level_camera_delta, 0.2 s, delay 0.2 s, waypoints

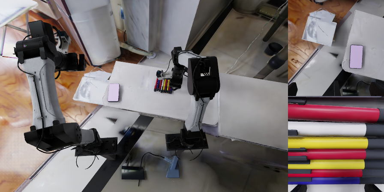R 175 828 511, 0 100 0, 19 0 98, 74. L -306 537 423, -1 88 47, 100 -2 4, 94. Camera 841, -1 89 46, 100 1 0

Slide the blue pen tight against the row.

R496500500499501500501 L500500500500500500501
